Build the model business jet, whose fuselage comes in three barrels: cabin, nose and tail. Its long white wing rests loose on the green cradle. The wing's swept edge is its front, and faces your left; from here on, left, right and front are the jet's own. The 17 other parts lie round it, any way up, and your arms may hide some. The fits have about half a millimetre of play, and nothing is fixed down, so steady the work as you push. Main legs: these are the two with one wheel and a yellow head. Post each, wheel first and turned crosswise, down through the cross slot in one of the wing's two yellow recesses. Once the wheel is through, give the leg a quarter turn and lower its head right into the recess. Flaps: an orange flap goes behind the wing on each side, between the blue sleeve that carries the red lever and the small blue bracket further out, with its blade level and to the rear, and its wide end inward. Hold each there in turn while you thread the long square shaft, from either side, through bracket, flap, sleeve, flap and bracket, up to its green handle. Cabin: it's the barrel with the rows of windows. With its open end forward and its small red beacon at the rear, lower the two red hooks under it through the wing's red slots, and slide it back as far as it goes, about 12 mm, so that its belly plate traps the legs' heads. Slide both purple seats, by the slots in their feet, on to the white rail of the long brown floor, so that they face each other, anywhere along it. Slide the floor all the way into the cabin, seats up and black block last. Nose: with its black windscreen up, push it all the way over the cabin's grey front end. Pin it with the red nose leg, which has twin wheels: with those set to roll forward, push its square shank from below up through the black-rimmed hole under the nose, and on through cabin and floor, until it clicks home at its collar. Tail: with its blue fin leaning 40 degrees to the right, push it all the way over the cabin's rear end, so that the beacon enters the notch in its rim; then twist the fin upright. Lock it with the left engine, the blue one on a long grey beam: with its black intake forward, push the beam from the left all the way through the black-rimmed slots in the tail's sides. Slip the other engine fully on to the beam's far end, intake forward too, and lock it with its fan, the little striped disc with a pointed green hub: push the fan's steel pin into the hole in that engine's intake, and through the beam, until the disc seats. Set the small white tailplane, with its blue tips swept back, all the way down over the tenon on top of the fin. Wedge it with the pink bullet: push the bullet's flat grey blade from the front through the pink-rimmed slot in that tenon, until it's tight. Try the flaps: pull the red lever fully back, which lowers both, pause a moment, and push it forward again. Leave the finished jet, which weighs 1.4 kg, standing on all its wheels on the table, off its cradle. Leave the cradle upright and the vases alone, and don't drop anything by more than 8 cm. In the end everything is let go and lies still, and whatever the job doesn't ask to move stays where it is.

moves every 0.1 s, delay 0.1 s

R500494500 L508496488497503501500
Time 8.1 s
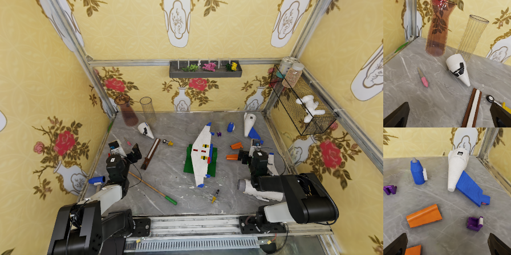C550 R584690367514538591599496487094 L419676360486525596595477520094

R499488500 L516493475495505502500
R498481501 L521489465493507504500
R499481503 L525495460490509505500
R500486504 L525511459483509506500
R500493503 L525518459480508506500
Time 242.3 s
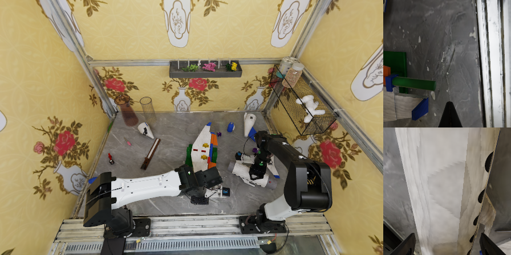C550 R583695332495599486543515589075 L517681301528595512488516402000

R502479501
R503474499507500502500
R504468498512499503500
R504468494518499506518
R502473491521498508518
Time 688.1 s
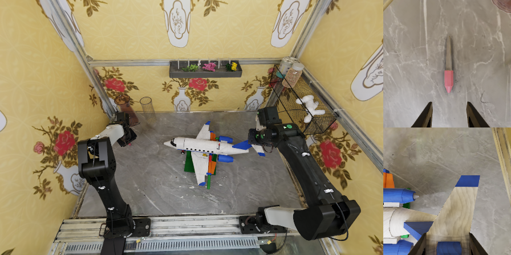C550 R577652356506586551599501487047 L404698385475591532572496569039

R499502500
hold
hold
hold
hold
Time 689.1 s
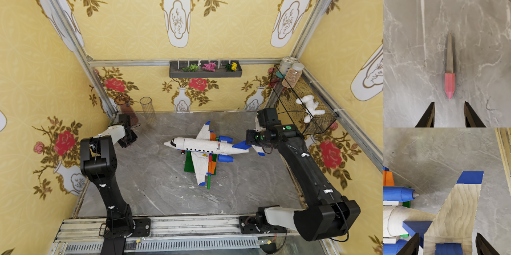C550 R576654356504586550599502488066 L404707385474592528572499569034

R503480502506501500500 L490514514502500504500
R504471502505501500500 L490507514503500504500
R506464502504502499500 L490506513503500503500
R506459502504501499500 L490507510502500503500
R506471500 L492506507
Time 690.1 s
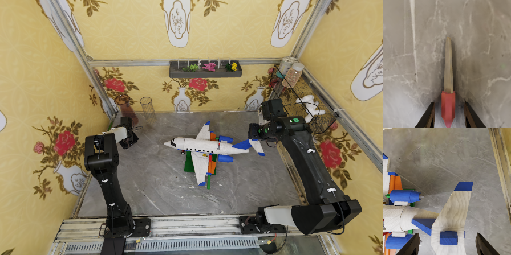C550 R577643357504586551599502488066 L402712388472591530572499569034

R507480498 L495502503
R506480499 L497502502
R506483499 L499502500
R506486499 L500502499
R506488499 L500502499
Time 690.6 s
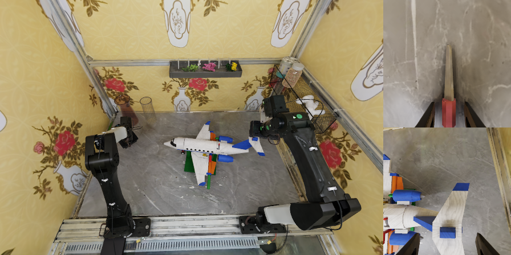C550 R577640356504586550599502488066 L400712390471591531572500569034

R505488500 L500502499
R505488500 L500502499
R505488501 L500502499
R504489501 L501502498
R503493500 L501502498
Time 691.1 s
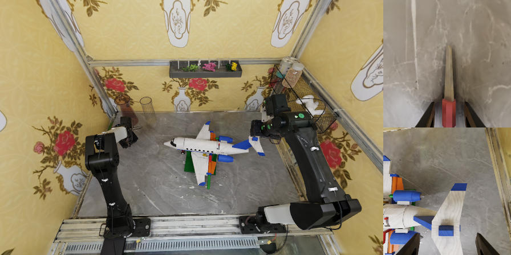C550 R578638356505586551599502487066 L400712390470591531572500569034

R502497500 L501502498
R502500500 L501502498
R502500500 L501502498
L501502499
L501502499
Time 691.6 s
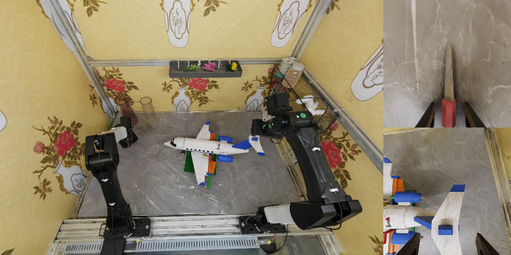C550 R578637356505585552599502487066 L400712390470591531572500569034

L501502498
L501502499
L501502499
L501502499499500499465
L501502499499500499465
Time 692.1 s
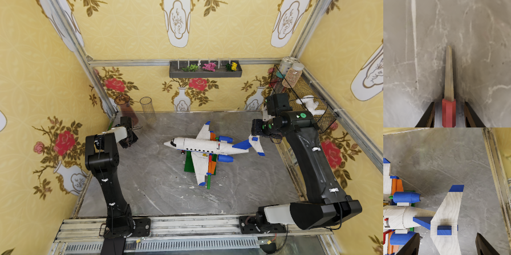C550 R579637356506585552599502486066 L400712389469590530572501569014

L502501499499500499486
L503502499499501498487
L503501499499501498487
L502501499499500499487
L502501499
L502501499
L502501499
L502501499
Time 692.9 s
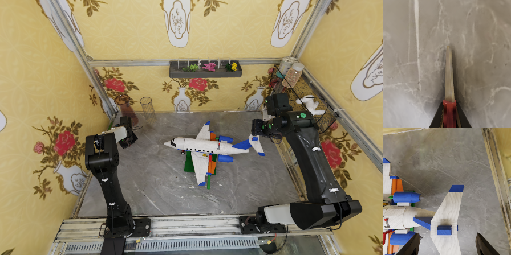C550 R579637356506585552599502486066 L400712389470591530572501570013

L502501499
L502501499
L502501499
L502501499
L501501499
L501501499
hold
L501501499
hold
R485491502499497508460 L504490497
R470482503499495515460 L508479495500501499490
R458476505499494522478 L513465493503504500490
R452478502498494526500 L518453491505507502490
R460488497496495521500 L516454494506507503490
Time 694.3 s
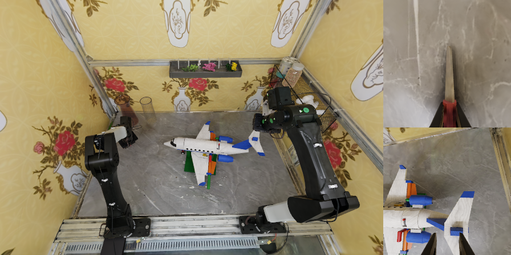C550 R571630359492583554598515490027 L403710386474593527573501568013

R461492496495495520500 L518446501512510506490
R461493497495495520500 L518442507517512508490
R462492498496495520500 L517443506518512509490
R460492499496494521500 L520437512522514509490
R458491500497494522500 L521434515525515510490
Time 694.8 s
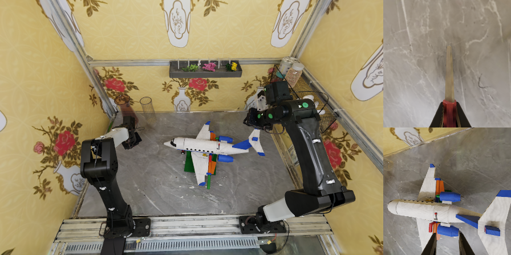C550 R560626359472581551593535494027 L413701382478591535582498557013

R460491501498494521500 L518439514524514509490
R458491503499494522500 L520437515524514509490
R456492504499494523500 L521436515525515509490
R460496504498494521500 L519441514524513509490
R458497503498494522500 L521439512525514509490
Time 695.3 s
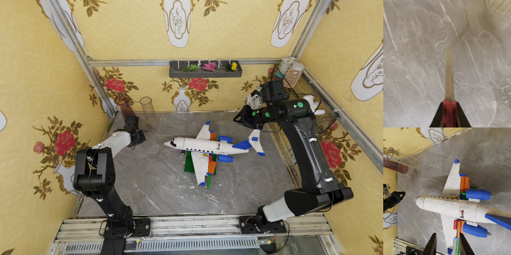C550 R548625360452574548583555498027 L424690381483584551592495539013

R457496503499494524500 L523436512526515509490
R461495502500494521500 L519440512525513508490
R472490499501496516500 L522437512526514508490
R483485498503497511500 L525436511527515508490
R489486496503497507500 L520442510525512507490
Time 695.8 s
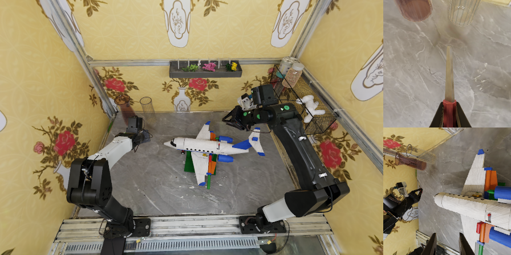C550 R538626363439565545572569498027 L434681381490575565598496521013

R491491494502497505500 L524438509527513506490
R492493494501497504500 L525436509528514506490
R492494493500497504500 L520441508526511506490
R493495494500498503500 L524438508527513506490
R495497495 L527436507529515505490
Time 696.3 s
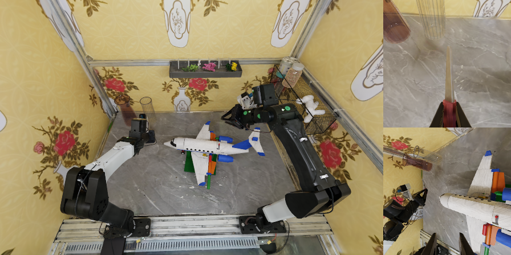C550 R536624362436562544570572501027 L444673381500566576600498501013

R498500498 L521442506526512504490
L525438504528513504490
L528435504530515504490
L535433502532518505490
L538431501533519505490
